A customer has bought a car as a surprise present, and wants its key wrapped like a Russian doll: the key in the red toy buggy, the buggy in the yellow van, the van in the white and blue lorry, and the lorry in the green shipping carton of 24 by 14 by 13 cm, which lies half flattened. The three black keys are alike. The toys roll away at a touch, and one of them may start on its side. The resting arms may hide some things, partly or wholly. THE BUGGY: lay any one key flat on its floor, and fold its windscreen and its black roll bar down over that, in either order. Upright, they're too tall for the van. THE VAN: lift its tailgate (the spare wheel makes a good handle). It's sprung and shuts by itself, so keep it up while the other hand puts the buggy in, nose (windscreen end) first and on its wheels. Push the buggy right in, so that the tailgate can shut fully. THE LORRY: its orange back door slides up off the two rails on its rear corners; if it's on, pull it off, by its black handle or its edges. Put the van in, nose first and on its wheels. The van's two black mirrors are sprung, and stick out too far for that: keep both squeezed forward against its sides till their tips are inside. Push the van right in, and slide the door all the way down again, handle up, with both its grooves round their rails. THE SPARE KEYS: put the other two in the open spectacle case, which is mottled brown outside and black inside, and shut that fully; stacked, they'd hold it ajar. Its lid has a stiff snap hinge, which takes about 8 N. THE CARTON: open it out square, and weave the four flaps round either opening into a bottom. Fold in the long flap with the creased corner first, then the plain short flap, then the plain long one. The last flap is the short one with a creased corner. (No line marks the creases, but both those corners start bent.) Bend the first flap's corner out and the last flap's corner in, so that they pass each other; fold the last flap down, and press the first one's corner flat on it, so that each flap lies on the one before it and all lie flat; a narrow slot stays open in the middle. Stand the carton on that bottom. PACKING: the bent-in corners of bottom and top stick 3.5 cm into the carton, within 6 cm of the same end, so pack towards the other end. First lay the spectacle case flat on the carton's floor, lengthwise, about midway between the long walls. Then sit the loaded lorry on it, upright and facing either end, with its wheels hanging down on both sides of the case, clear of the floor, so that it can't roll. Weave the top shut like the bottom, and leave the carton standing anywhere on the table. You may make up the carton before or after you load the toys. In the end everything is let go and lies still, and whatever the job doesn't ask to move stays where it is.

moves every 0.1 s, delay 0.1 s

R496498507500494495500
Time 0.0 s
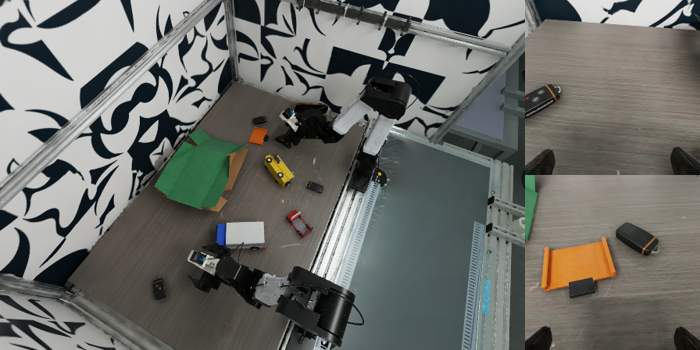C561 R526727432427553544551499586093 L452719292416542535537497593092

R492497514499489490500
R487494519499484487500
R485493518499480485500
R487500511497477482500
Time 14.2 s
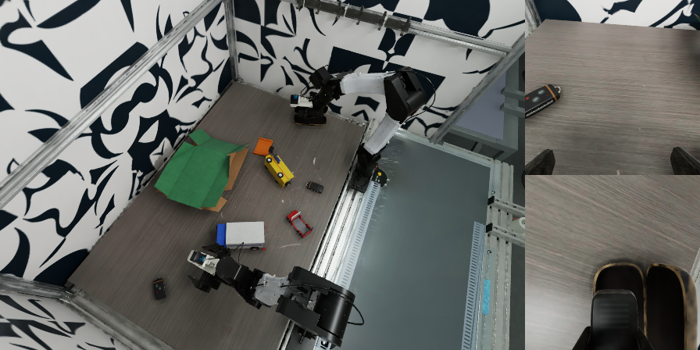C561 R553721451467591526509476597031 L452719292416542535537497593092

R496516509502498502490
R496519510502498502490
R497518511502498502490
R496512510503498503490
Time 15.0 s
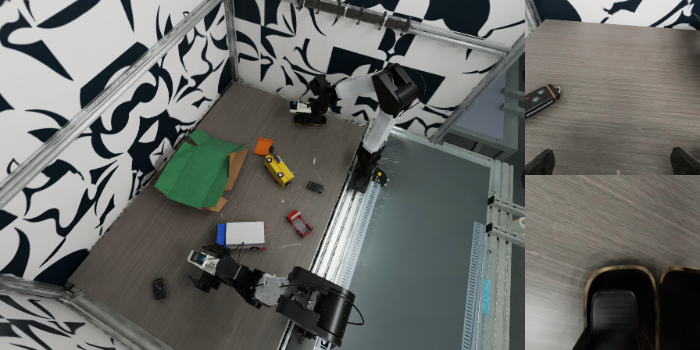C561 R554732453468591526509476597031 L452719292416542535537497593092

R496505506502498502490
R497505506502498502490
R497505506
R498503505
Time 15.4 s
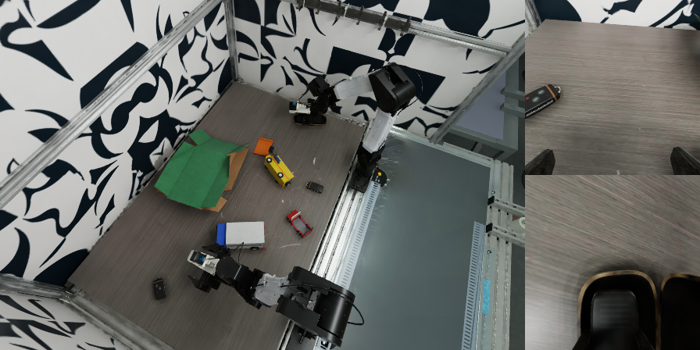C561 R553734454467591526509475596031 L452719292416542535537497593092

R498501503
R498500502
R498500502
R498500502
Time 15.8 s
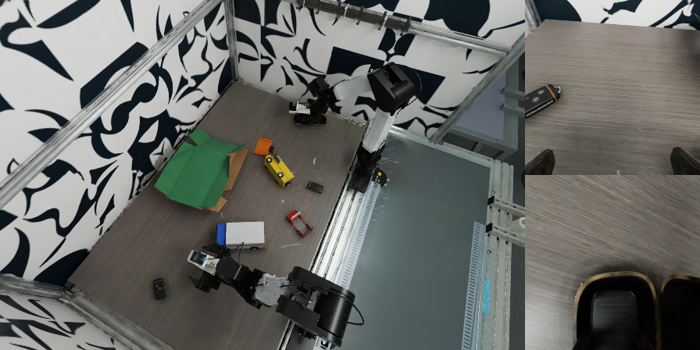C561 R553734455467590527509474596031 L452719292416542535537497593092

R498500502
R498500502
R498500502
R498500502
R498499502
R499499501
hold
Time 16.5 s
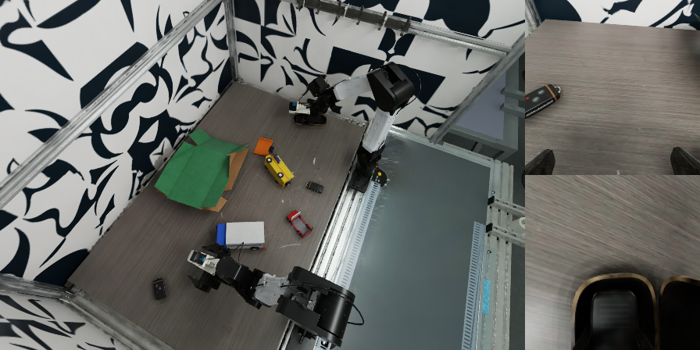C561 R553735455466590527508474596031 L452719292416542535537497593092

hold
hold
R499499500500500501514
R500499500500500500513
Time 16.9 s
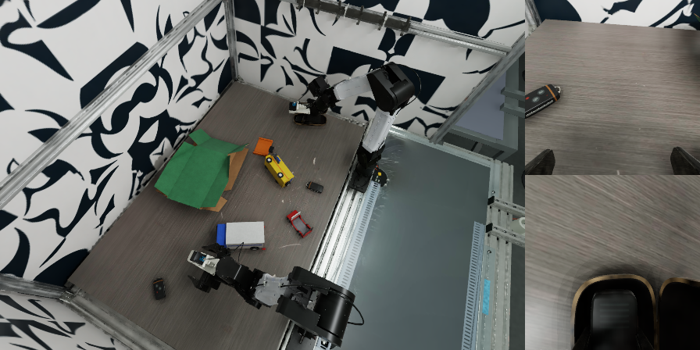C561 R553735455465590527508474596031 L452719292416542535537497593092

R500499500500500500510
R500501496
R500501496
R500501496
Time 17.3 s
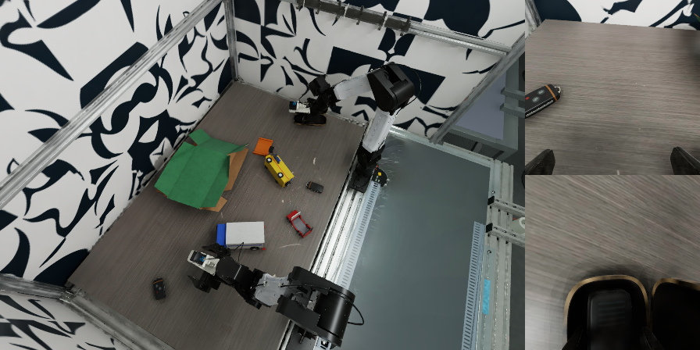C561 R553734456465589528508473596042 L452719292416542535537497593092

R500485492
R499468486
R499453483
R497442483
R500453474499502500500
R506469463496505499500
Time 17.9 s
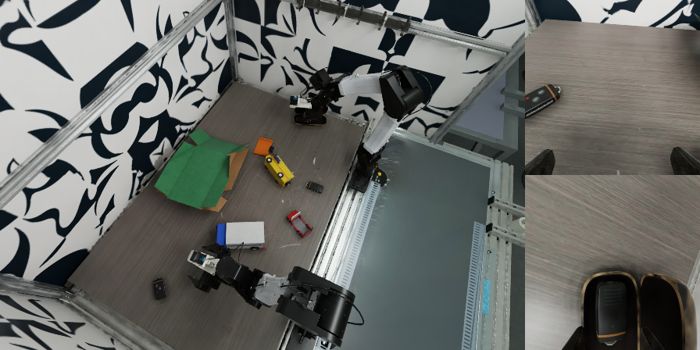C561 R552724453464589528507473596042 L452719292416542535537497593092

R509486464495505498500
R512497461494507498500
R514503459494508498500
R514504453494508498500
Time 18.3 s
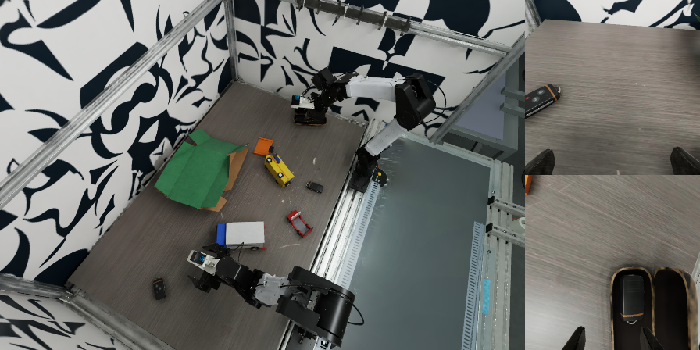C561 R552716442463589526509476597042 L452719292416542535537497593092

R510500468497507499500
R510499470497508499500
R511502468497510499500
R512503458496509499500
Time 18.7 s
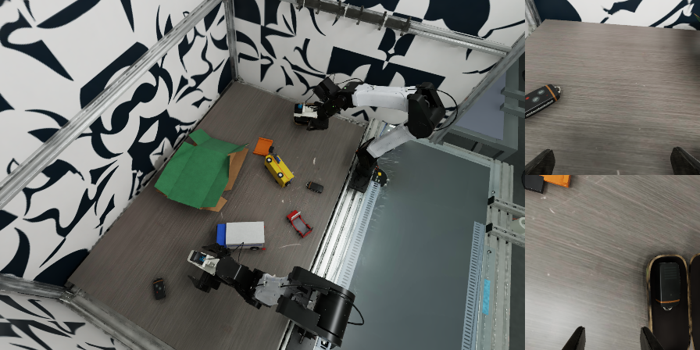C561 R554717430464590523512480597042 L452719292416542535537497593092

R511501470497509500500
R511500472497510500500
R512502469497511499500
R512503459496510499500
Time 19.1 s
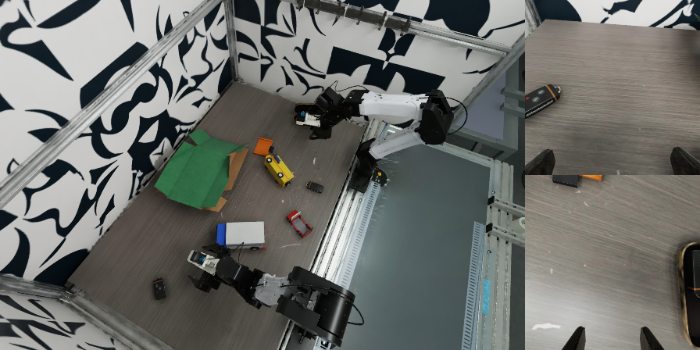C561 R556717418464591521516484597042 L452719292416542535537497593092

R512502471497509499500
R513502474497511499508
R513503471497512499508
R513504462497511499500
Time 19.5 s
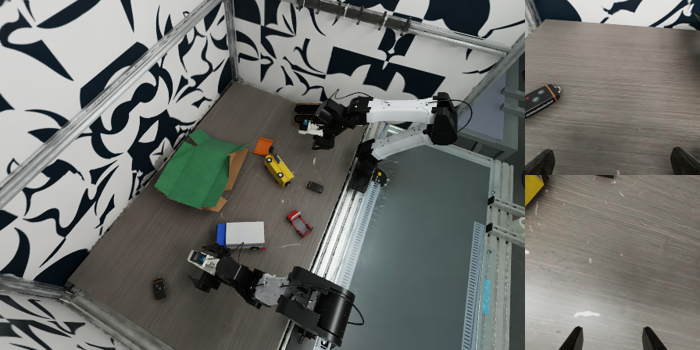C561 R558718406464592518519489598047 L452719292416542535537497593092

R511502475498511500500
R510502478499514500508
R509502476499515500508
R507502465498513500505
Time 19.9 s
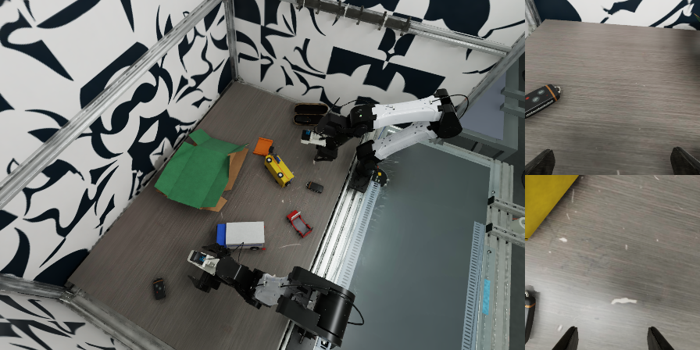C561 R559719396464592515522493597053 L452719292416542535537497593092

R507501479499513500500
R507500481500515501500
R506498478500515502500
R505497470499512503500
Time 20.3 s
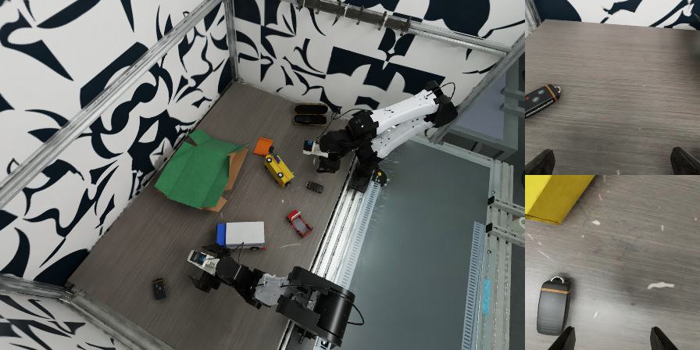C561 R562721383468594513526496597057 L452719292416542535537497593092

R502495480500513504500
R500492486500514505500
R500490488500512506500
R501491488500510506500
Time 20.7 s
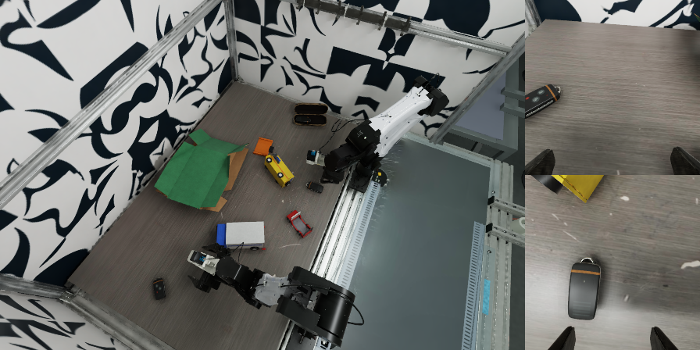C561 R564723373470595512530498595057 L452719292416542535537497593092

R501491490501509505500
R499491493501509505500
R498491495502508505500
R498491497502507505500
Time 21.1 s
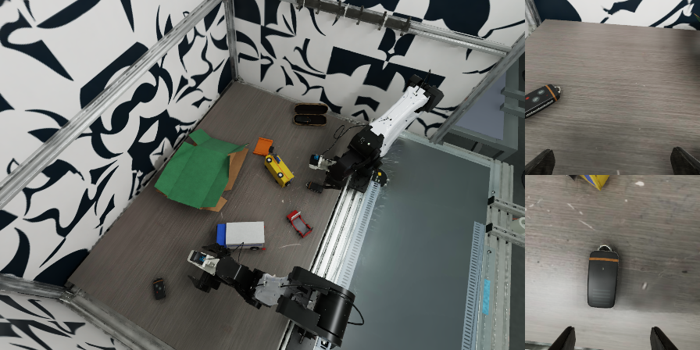C561 R566723368469595511535500594057 L452719292416542535537497593092

R497491500502505505500
R497490500502505505500
R497490499503504505500
R497491497503503505500
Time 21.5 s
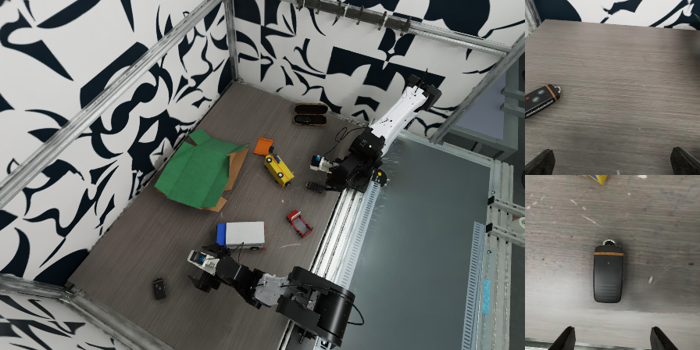C561 R567723365469595511537501593057 L452719292416542535537497593092

R496491500503503504500
R495491503503504504500
R494490504503503505500
R495491504503503505500
